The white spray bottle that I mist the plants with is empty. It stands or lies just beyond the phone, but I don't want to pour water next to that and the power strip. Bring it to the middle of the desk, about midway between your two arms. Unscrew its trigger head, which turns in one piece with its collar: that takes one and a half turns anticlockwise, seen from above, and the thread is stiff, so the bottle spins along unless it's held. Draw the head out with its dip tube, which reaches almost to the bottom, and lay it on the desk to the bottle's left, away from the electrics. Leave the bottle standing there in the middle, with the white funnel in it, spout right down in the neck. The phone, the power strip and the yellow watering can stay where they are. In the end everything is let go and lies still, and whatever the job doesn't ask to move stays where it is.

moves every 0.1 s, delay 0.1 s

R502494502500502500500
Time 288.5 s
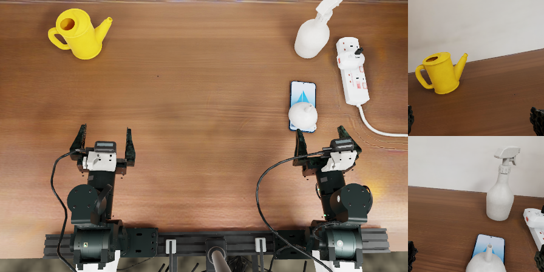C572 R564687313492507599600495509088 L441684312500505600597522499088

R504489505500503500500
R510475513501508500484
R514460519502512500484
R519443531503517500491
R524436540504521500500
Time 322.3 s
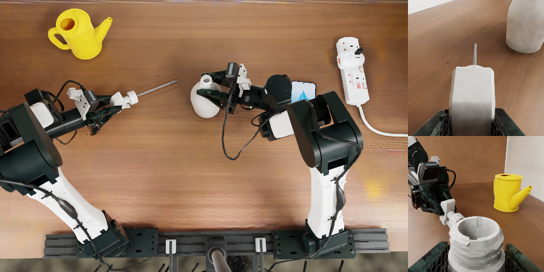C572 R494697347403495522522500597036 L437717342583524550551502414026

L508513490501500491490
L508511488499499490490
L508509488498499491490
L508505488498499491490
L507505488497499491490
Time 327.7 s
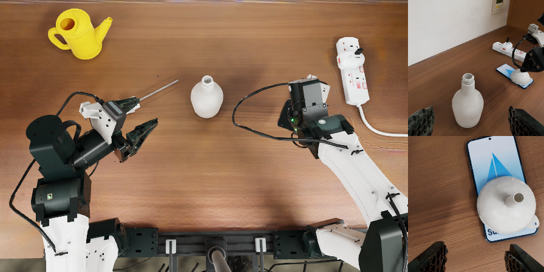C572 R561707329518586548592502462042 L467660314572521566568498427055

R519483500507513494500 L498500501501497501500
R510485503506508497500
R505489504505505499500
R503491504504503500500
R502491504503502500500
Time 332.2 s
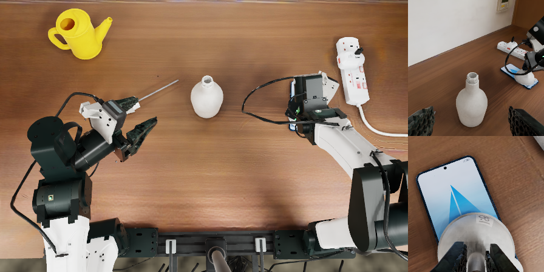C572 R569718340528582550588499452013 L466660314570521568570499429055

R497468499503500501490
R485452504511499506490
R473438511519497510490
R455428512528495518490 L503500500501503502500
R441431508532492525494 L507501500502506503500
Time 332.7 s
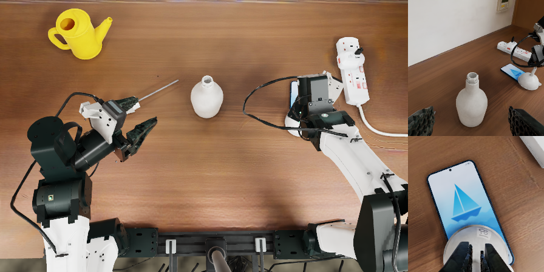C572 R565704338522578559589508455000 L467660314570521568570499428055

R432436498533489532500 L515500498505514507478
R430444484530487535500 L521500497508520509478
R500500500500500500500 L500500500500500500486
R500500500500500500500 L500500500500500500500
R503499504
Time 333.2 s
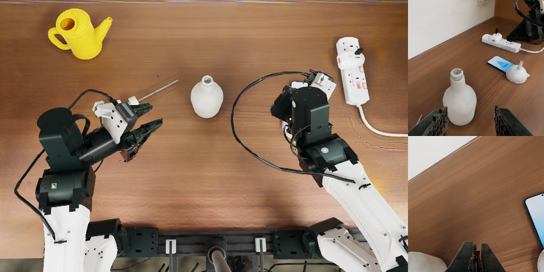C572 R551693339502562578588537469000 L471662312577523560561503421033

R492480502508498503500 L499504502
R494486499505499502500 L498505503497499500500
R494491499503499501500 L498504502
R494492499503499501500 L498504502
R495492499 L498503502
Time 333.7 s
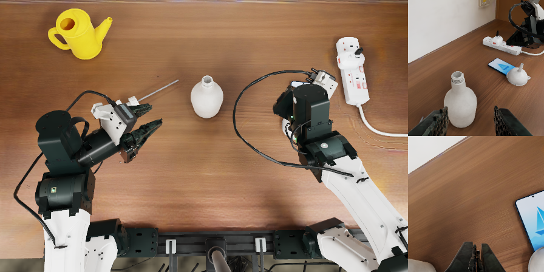C572 R549689340500558582587540472000 L471663312577523559561502421033

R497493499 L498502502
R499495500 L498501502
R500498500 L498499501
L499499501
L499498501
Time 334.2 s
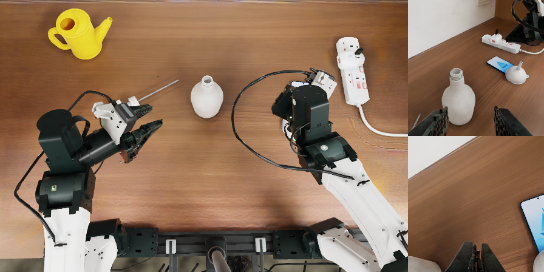C572 R549688340499556583587541473000 L471664313577524559561500420033

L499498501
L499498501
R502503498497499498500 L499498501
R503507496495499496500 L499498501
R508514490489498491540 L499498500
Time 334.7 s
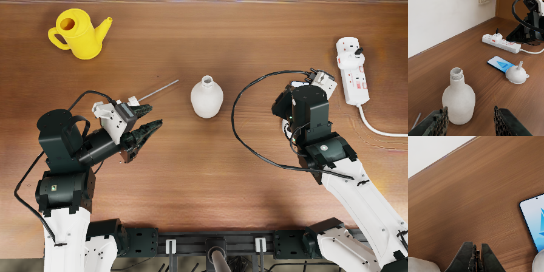C572 R549689339500558581588539472000 L471664313577525559561500421033

R512517486485497487540 L499498500
R516518481480495482531 L500498500
R519514481479493479511 L500498500
R518510483481492480500 L500498500
R517507486482492482500 L500498500
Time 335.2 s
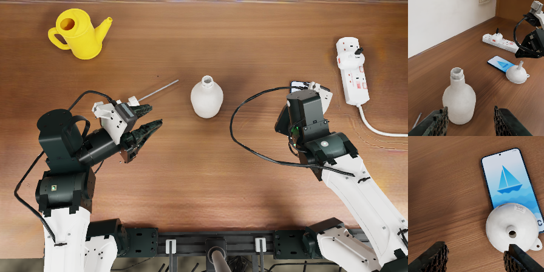C572 R555701326511581558595509469041 L471664313577525559561501421033

R514502492487493486500 L500498500
R511498498492495490500 L500498500
R508494503497497494500 L500498500
R506493506499499497500 L500498500
R504493507
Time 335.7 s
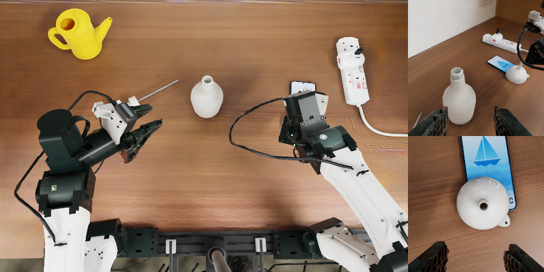C572 R557704321517586547597495475041 L471664313577525559561501421033

R504493507
R504493507
R504493507
R502495506
R501498503
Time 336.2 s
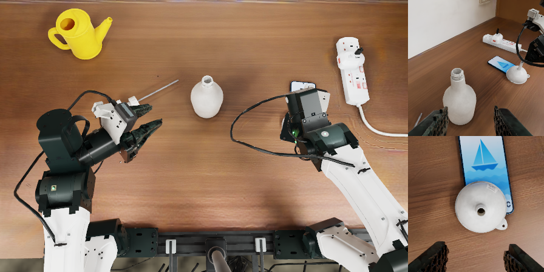C572 R558702323517586548597494475041 L471663313577524559561501421033

hold
hold
hold
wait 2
R502504502
R503507503
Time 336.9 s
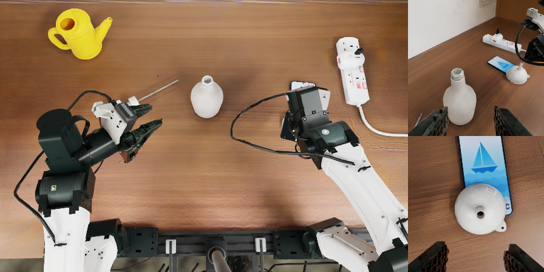C572 R559702323518586547597494475041 L471663313577524559561501421033

R505517508
R506525510
R508534506497498499500
R507539500494498499500
R504536498494497500500
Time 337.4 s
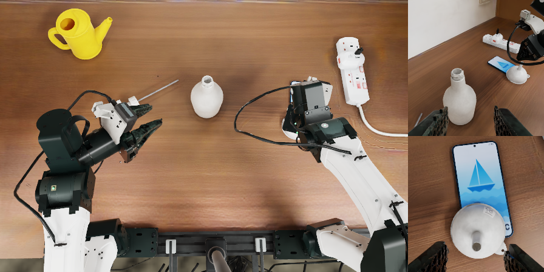C572 R562707330520584550596494473041 L471663313577524559561501421033

R502532497495497501500
R501529496495497501500
R500528496495498501500
R499525495496498502500
R499523493496498502500
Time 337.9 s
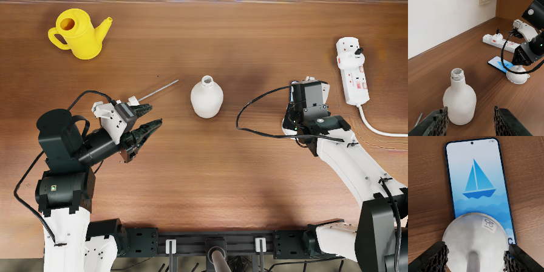C572 R564714334520584550596493474041 L471663313577524559561501421033

R499518490496498502500
R498516489496498501500
R498514489496498502500
R498514489496498502500
R498514489496498502500
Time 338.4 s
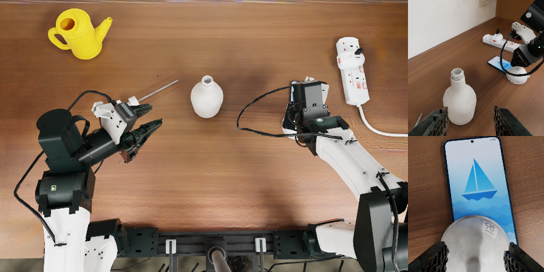C572 R564715334520585550596493474041 L471663313577524559561501421033

R497514489496499502500
R498510491497499501500
R498506495
R498503498
hold
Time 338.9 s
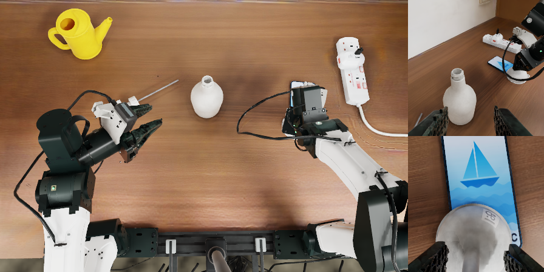C572 R564719331518586547597493475041 L471663313577524559561501421033

hold
hold
R499500500500500500460
R500500500500500500460
R500500500500500500473
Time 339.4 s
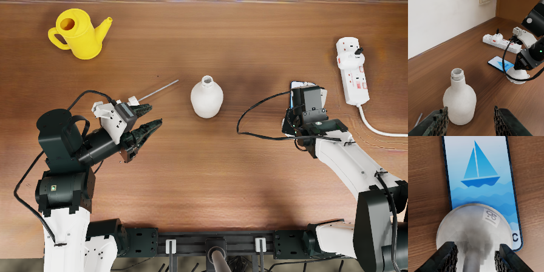C572 R564719332518586547597493476013 L471663313577524559561501421033

R500500499500500500487
R500500500500500500487
R500500500500500500488
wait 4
R500495499
R500491498
R499480498
R498468499502500502490
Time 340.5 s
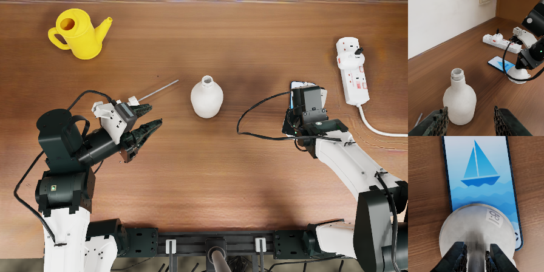C572 R564719330518587545597492476013 L471663313577524559561501421033

R488454507510500508490
R478442516517499514490
R462435520525497523490 L503500500501503501500
R450434519528495530490 L505499499503505502500
R440434511530491537490 L513498498506512504500
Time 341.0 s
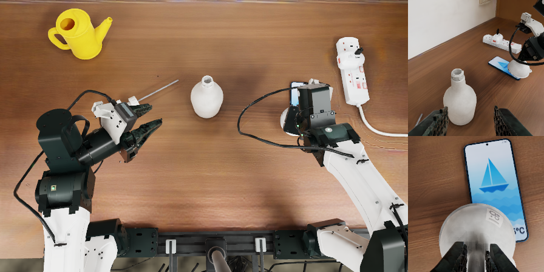C572 R556701333503578563597513479013 L471663313577524559561502421033

R438440499528487541490 L519499496509519506500
R438443484524482542490 L529498493513528507500
R438441474522478542490 L534496490518534508500
R442439462520474540490 L537492488523537506500
R447438454519471538490 L537490488527538503500
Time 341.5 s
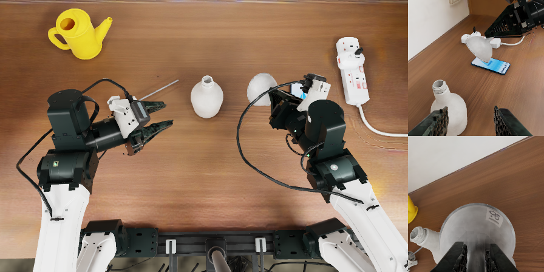C572 R533674332457531585577561517013 L480663313589527536534515407033

R457447451515472532490 L533489487527534500500
R464456452511473526490 L529489487526531497500
R475471461506479518490 L521490488521524496500
R482479470504484513490 L516492491517518496500
R489488481501490507490 L510494492512512496500
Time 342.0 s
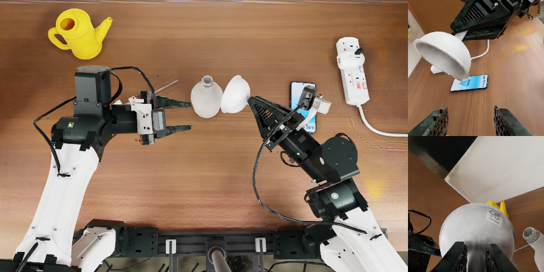C572 R520657317430494571545574550013 L490661311597521510502538407033

R494493489500494504490 L507496493507508496500
R497495493500496502490 L504497494503506497500
R497496494500497502490 L504498494501505497500
R498496495 L504499495501504497500
R498496495 L504499495500504497500
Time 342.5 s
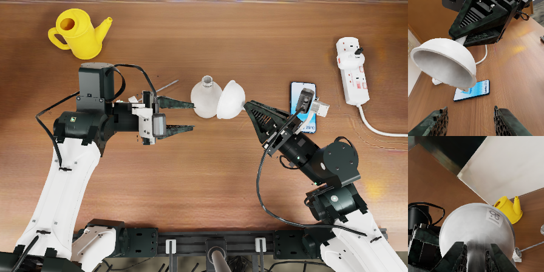C572 R519656316428493569541575551013 L491660310598519507498544410033

R498496496 L503501496499503498500
R499497497 L502502497
R500498499 L501502498
L500502498
L500503499
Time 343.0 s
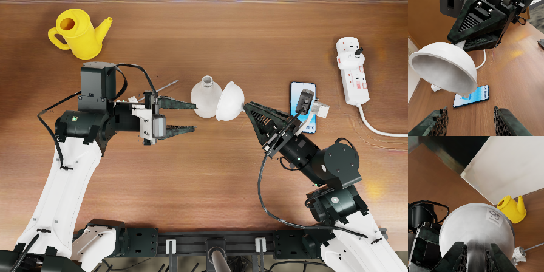C572 R519655315427492567540575552013 L491659309598517505497544410033

L500502500
L500502500
L500502500
L500502500
L500502500
L500502500
L500502500
L500502500
L500502500
L500502500
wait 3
